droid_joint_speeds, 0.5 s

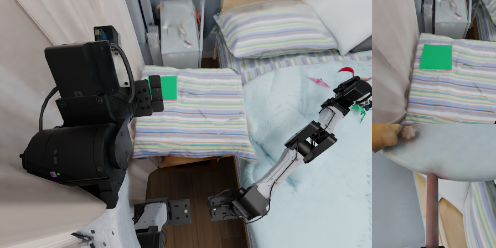R joints -54 178 156 15 -6 102, 465 -758 295, 66 -74 -12, 9 24 -97, 11. L joints 0 75 121 -86 1 0, 268 139 667, 76 0 -65, 0 -100 0, 95. Camera 28 37 1008, 38 -2 -92, -10 -100 -2

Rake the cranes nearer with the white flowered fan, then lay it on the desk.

[-0.08, -0.02, -0.02, -0.06, 0.39, 0.15, 1.00, 0.00, 0.00, 0.00, 0.00, 0.00, 0.00, 0.00]
